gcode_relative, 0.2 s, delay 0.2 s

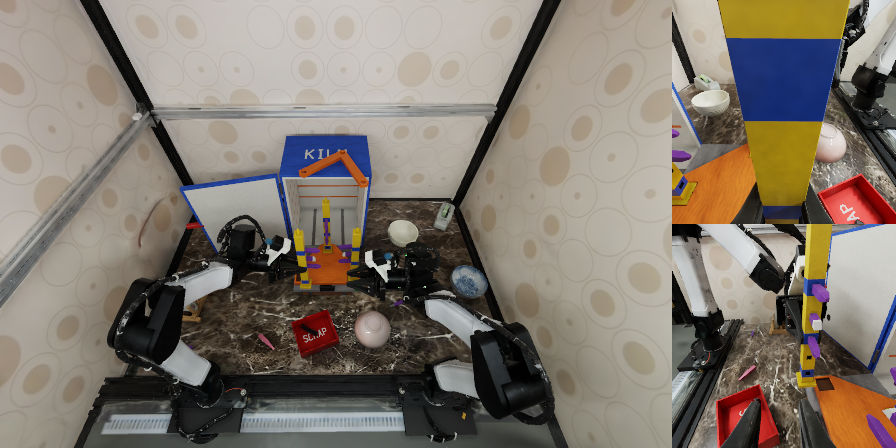R 235 -80 220, 7 99 -10, 100 -7 -5, 26. L 291 61 196, -2 -99 -17, -100 2 2, 22. Camera -145 -36 907, 64 0 -77, -1 -100 0

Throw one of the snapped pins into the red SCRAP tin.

T1 G91 G1 X0.6 Y3.2 Z-0.3 A0.1 B-0.1 C0.2 S26.3
T2 G91 G1 X-6.8 Y-3.0 Z1.2 A0.1 B-0.2 C0.1 S0.0
